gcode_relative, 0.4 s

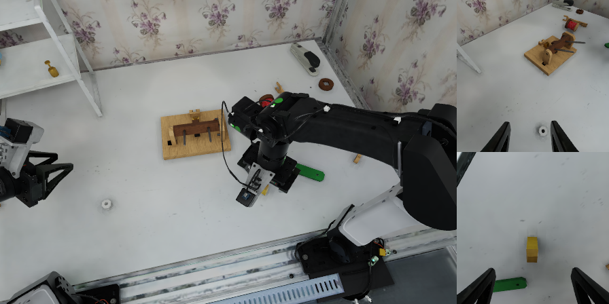R 183 -167 77, 0 0 -100, 73 69 0, 83. L 246 260 206, 60 -60 -53, -71 -70 0, 43. Camera -115 -8 712, 52 -12 -84, -21 -98 0

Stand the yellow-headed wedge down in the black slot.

T1 G91 G1 X-0.3 Y-0.2 Z-5.9 A0.0 B0.1 C-0.9 S37.7
